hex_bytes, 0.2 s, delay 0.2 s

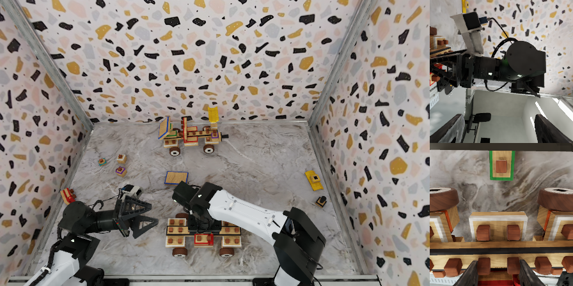R -61 802 284, -9 100 3, 100 9 2, 45. L -204 657 275, 99 -3 11, -4 -99 15, 76. Camera 907, -2 77 63, 100 3 0

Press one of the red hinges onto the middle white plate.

7FE80282B7FA7FE807FFF8008008008008008002FA
